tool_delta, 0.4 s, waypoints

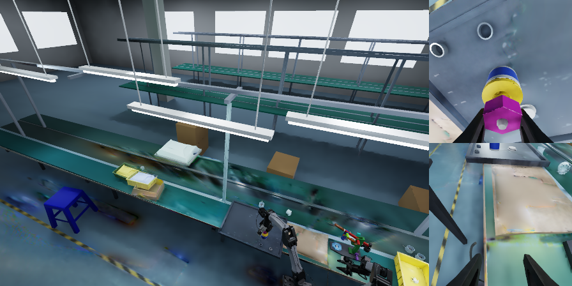R 990 1679 823, -70 49 51, 52 -14 85, 53. L 458 1649 1098, 3 100 1, -69 1 72, 40. Camera 1754, 0 54 84, 100 0 0

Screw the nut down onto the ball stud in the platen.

R500500500500500500501 L500499497500500501460
